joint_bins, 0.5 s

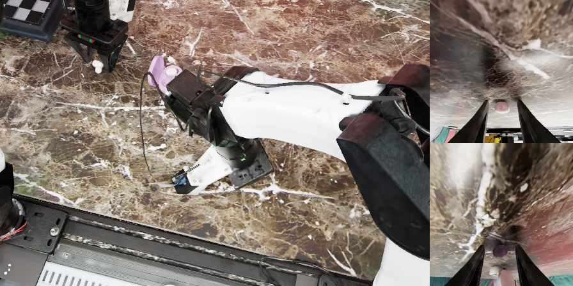R joints 60 108 66 -54 13 -67, 183 -62 15, 15 -19 -97, 79 61 0, 46. L joints -7 121 85 -68 -2 2, 328 258 15, -24 5 -97, -21 -98 0, 46. Camera -94 -70 700, 40 10 -91, 23 -97 0

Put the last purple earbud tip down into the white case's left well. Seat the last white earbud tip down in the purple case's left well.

128 128 128 128 128 128 41 129 129 129 127 129 129 42
